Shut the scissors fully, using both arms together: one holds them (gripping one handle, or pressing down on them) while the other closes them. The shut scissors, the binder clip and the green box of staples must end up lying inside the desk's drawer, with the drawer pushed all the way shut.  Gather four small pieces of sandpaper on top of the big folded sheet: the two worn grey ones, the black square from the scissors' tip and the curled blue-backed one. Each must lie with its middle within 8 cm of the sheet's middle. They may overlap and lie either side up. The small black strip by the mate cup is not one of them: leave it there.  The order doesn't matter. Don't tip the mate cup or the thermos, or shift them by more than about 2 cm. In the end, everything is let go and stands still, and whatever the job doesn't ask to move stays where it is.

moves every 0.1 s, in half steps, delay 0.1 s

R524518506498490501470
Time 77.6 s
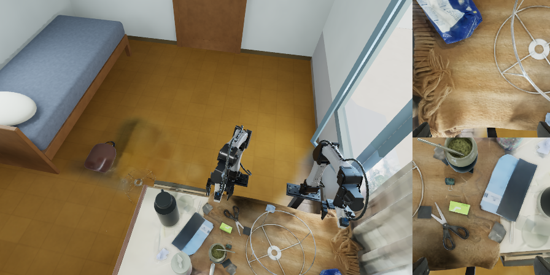C554 R512798378485587453403497525093 L647802346491587452403503522093

R547536510496480500470
R569548516492472501484
R552520508488478502500
R552514501484476502500
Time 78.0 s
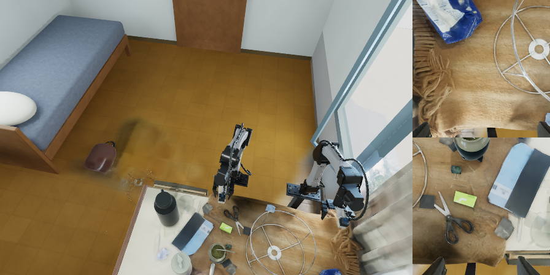C554 R520807382490588454401497515064 L647802346491587452403503522093

R555520498484474502500
R571540505486466501500
R555522502487474501500
R551518499486474501500
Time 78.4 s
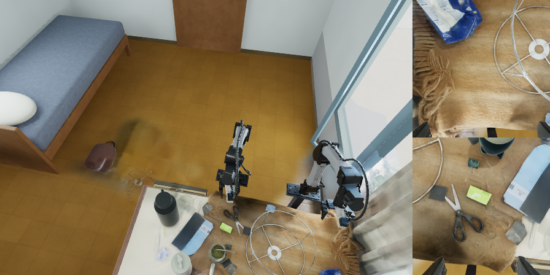C554 R528814384496587451400497502064 L647802346491587452403503522093

R557522497483472500500
R571540505485468499500
R553522503487476499500
R551518499485476499500
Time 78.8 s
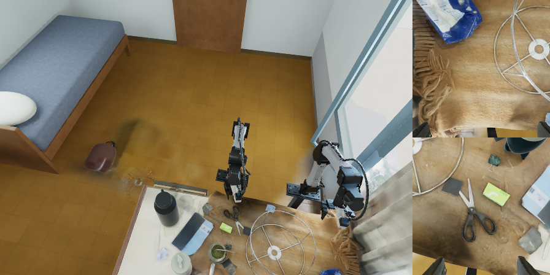C554 R537821387503585448401497488064 L647802346491587452403503522093

R557522497485474499500
R573540506487468499500
R551522504489478498500
R547520499487482499500
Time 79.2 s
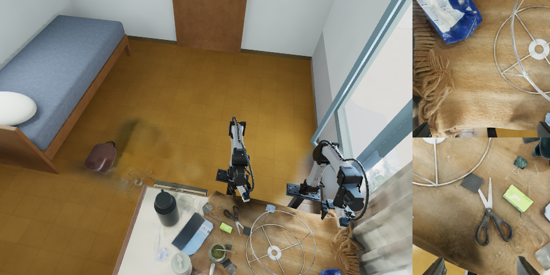C554 R546828389512584447404496473064 L647802346491587452403503522093

R551524497485480499500
R567540506487474499500
R546524502489484498500
R543520496489484498500
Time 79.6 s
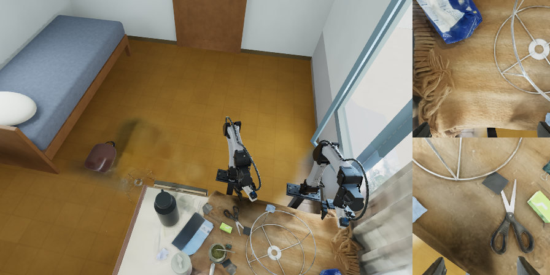C554 R555835392520582447409496459064 L647802346491587452403503522093

R549522494489482500500
R563536501492474501500
R567542502494472502500
R566540498497472503500
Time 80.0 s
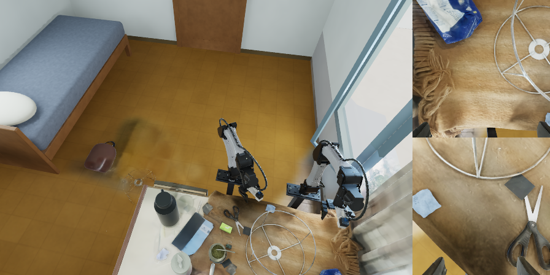C554 R563842394527582450416494446064 L647802346491587452403503522093

R557532493497476503500
R558536490502474506500
R564540492505470507500
R551530493502474506500
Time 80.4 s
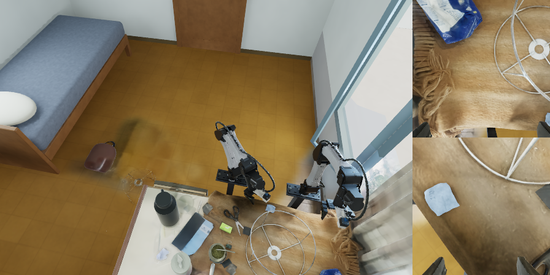C554 R572849395530586458425494434064 L647802346491587452403503522093

R551530493504472505500
R549524494504474505500
R548522496506474504500
R547512494505474502500
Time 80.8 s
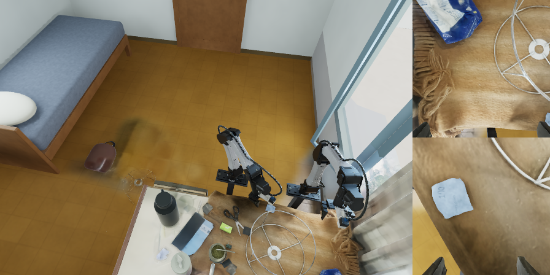C554 R578858396528591469434495425064 L647802346491587452403503522093

R545500489502478499500
R545496489502478499500
R540496493504482499500
R535496495504484499500
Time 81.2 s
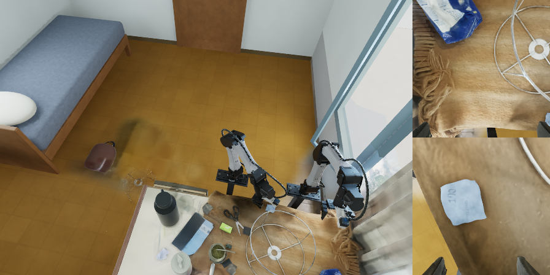C554 R582861395528593475441496419064 L647802346491587452403503522093

R531496497504484499500
R531496497504484499500
R529498497504486499500
R530498499504486499500
